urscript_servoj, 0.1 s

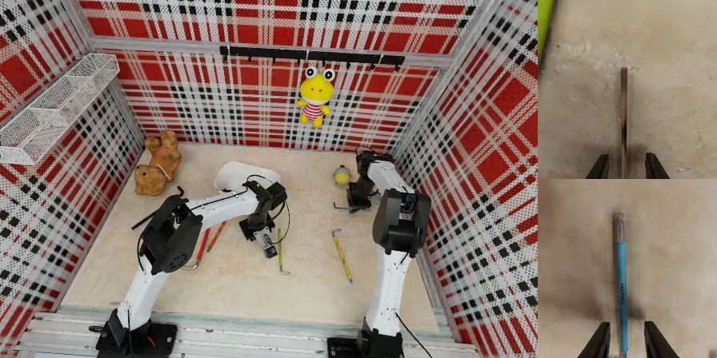R joints -5 136 114 -67 -1 86, 461 -341 23, 0 1 -100, -100 1 0, 31. L joints -43 130 102 -63 0 106, 313 12 23, -1 1 -100, -52 86 1, 29. Camera -53 -29 802, 63 1 -78, 6 -100 3
servoj([-0.0905, 2.3779, 1.9957, -1.1740, -0.0108, 1.5011]) # right
rq_move(171) # right
servoj([-0.7498, 2.2686, 1.7732, -1.0945, -0.0009, 1.8433]) # left
rq_move(176) # left

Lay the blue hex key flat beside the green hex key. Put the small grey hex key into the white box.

servoj([-0.0884, 2.3954, 1.9723, -1.1274, -0.0033, 1.4988]) # right
rq_move(170) # right
servoj([-0.7463, 2.2828, 1.7467, -1.0382, -0.0003, 1.8466]) # left
rq_move(172) # left
